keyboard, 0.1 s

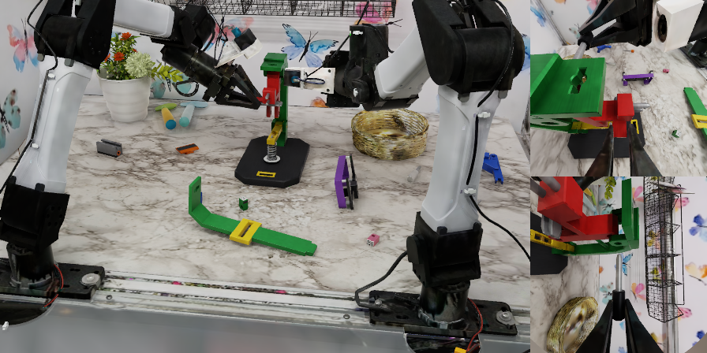R 116 408 1153, -31 22 92, 6 -97 25, 15. L -19 457 1143, 85 49 -16, -22 5 -97, 16. Camera 617, 0 48 88, 100 0 0

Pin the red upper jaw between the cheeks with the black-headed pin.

R> a1 w1 x15 L> x16
